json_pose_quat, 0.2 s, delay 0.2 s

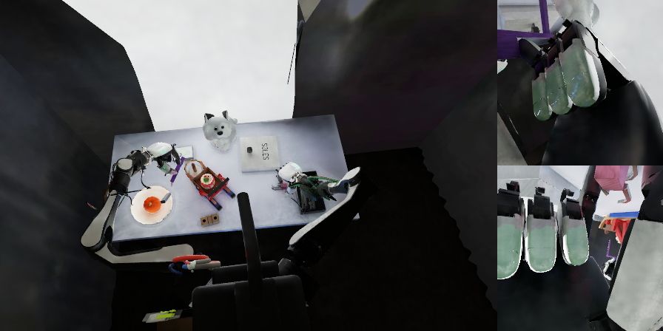R 375 -207 16, -22 53 -82, -92 -39 0, 39, tips 29 99 70, 35 37 77, 15 70 -3, 30 67 -19, 44 66 -31. L 427 273 202, -22 -48 -85, 94 -35 -5, 28, tips 8 -100 86, 6 -46 89, 16 -80 19, 36 -79 13, 54 -79 7. Camera -182 -5 1281, 48 -3 -88, -9 -100 -1
{"right": {"position": [0.375, -0.207, 0.016], "rotation": [0.169, -0.795, 0.525, 0.252], "gripper": 0.039, "thumb": [0.029, 0.099, 0.070], "index": [0.035, 0.037, 0.077], "middle": [0.015, 0.070, -0.003], "ring": [0.030, 0.067, -0.019], "little": [0.044, 0.066, -0.031]}, "left": {"position": [0.427, 0.273, 0.202], "rotation": [0.136, 0.786, 0.556, -0.235], "gripper": 0.028, "thumb": [0.008, -0.100, 0.086], "index": [0.006, -0.046, 0.089], "middle": [0.016, -0.080, 0.019], "ring": [0.036, -0.079, 0.013], "little": [0.054, -0.079, 0.007]}}

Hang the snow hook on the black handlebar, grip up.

{"right": {"position": [0.377, -0.217, 0.016], "rotation": [0.156, -0.798, 0.527, 0.246], "thumb": [0.028, 0.100, 0.070]}, "left": {"position": [0.412, 0.177, 0.209], "rotation": [0.113, 0.835, 0.388, -0.372], "gripper": 0.000}}
